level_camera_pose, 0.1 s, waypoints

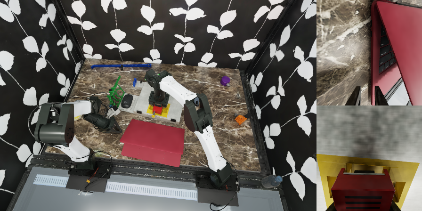R 13 849 540, -3 100 3, 98 4 -22, 50. L -195 866 390, 68 72 -14, 70 -70 -14, 17. Camera 909, 1 84 54, 100 -2 0
R503712385497600503598504478050 L451716347568572486570430486017

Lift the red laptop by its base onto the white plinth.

R504710385485599495596513476008 L451716348569571486570430486016
